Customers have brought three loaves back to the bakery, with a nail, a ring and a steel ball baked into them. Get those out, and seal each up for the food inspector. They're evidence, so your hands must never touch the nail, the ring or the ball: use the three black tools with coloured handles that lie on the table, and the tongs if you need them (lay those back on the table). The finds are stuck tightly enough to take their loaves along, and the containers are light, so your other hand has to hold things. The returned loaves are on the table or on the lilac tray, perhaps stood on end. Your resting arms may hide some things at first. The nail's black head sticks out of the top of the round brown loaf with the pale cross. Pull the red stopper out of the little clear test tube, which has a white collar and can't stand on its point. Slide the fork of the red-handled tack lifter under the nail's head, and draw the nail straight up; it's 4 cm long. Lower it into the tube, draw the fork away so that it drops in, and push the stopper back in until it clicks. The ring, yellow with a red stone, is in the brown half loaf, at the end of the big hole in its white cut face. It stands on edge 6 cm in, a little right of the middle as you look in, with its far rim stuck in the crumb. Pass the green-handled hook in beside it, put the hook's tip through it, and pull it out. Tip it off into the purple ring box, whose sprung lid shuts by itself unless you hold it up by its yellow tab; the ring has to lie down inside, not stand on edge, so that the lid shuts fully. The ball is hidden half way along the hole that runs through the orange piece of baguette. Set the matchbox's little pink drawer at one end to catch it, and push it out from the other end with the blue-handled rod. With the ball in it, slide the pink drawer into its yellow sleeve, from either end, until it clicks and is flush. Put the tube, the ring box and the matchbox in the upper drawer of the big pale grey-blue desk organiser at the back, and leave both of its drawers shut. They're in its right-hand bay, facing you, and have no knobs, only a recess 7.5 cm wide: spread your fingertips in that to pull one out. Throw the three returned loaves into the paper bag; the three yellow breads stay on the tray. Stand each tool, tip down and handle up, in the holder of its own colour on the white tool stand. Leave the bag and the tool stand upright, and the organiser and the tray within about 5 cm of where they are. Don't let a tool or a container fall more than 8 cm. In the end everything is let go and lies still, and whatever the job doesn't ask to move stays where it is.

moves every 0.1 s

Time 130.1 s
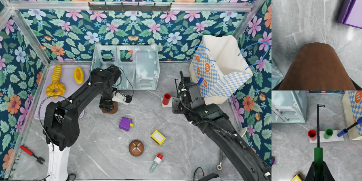C558 R547662342498577564600500502015 L463693349499600500491500400073

L496501457499495500490
L497504459500495500490
L497504459501495500490
L495503458501495499490
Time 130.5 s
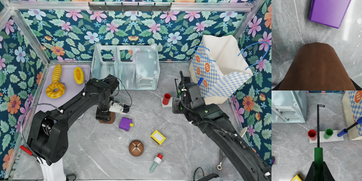C558 R547662342498577564600500502015 L461693336499600499494499400073

L495501458501494499490
L494502457501494500490
L495504458500494500490
L495508460499494501490
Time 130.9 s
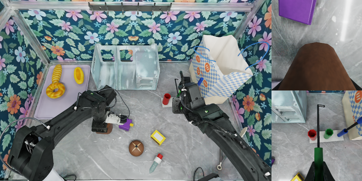C558 R547662342498577564600500502015 L458691320500600500497500400073

L495510466499494501490
L496512471499495501490
L497515478499496501490
L498517484500496501490
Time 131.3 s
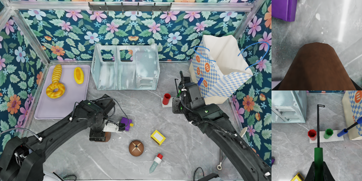C558 R547662342498577564600500502015 L457693312500600500500500400073

L498518489499497501490
L499515492
L500513495
L500514496
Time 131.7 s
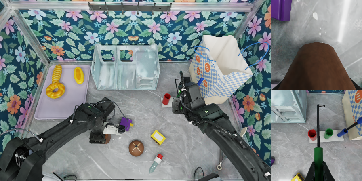C558 R547662342498577564600500502015 L457696311500600501501501400073

L500516495
L499517495
L499518495
L499517495
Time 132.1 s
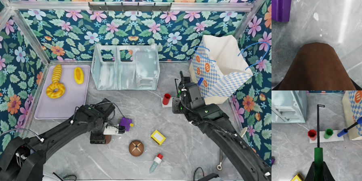C558 R547662342498577564600500502015 L457698311501600502501502400073

L499515494498498502490
L499513494498498502490
L499512494497499502490
L498511493497499503490
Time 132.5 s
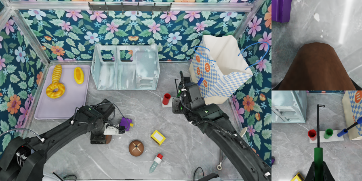C558 R547662342498577564600500502015 L457698311501600502502502400073

L498511493497499503490
L498511494497499503490
L498508496498499502490
L499504499
